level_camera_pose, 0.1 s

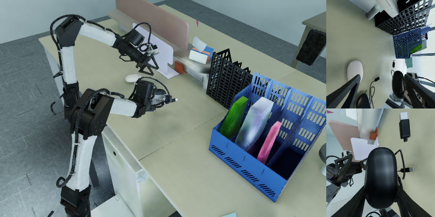R -62 774 955, 13 43 89, 9 89 -44, 60. L -46 750 1137, 77 54 -34, 29 -77 -57, 93. Camera 911, 0 67 75, 100 0 0
R484693489513543589509589456060 L489688534577554466529423443093

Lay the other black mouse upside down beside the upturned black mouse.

R476698485510571570528565429020 L476696550562578488540456420094
